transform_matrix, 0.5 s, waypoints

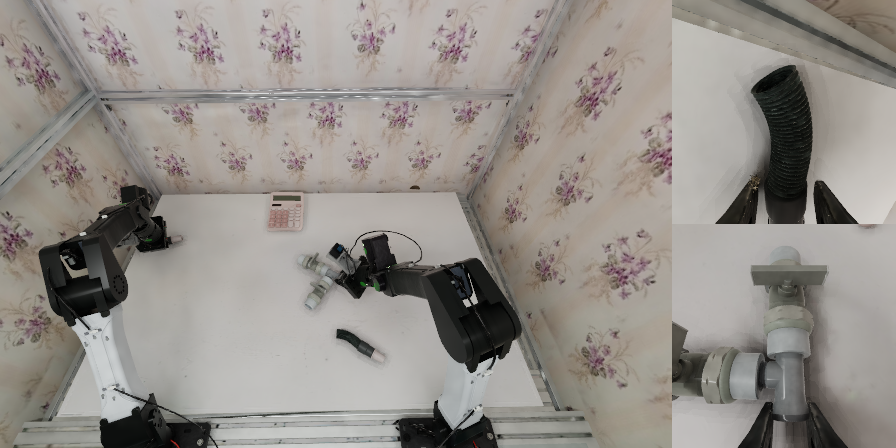R 380 -88 26, 36 60 -71, 85 -53 -2, 25. L 522 480 22, 35 18 -92, 89 24 38, 40. Camera -57 -60 791, 64 -2 -77, -2 -100 1
right matrix: 0.392 0.845 0.362 0.380 0.594 -0.534 0.602 -0.088 0.702 -0.021 -0.712 0.026; gripper: 0.025
left matrix: -0.294 0.891 0.346 0.522 0.953 0.243 0.184 0.480 0.080 0.384 -0.920 0.022; gripper: 0.040

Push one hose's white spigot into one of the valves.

right matrix: 0.393 0.845 0.362 0.380 0.594 -0.534 0.602 -0.088 0.702 -0.021 -0.712 0.026; gripper: 0.000
left matrix: -0.288 0.893 0.347 0.521 0.954 0.236 0.184 0.477 0.083 0.384 -0.920 0.043; gripper: 0.000
